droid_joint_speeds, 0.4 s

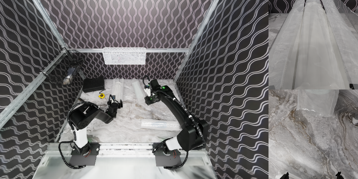R joints 19 87 81 -63 -2 -5, 320 -186 180, 30 15 -94, 42 -91 -1, 56. L joints -37 115 37 56 -37 -13, 408 125 48, 95 4 -31, 4 -100 0, 94. Camera -55 -60 800, 63 0 -78, 0 -100 0

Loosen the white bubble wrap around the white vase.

[0.00, 0.00, 0.00, 0.00, 0.00, 0.00, 0.41, 0.02, 0.02, 0.04, -0.02, 0.01, 0.00, 0.45]
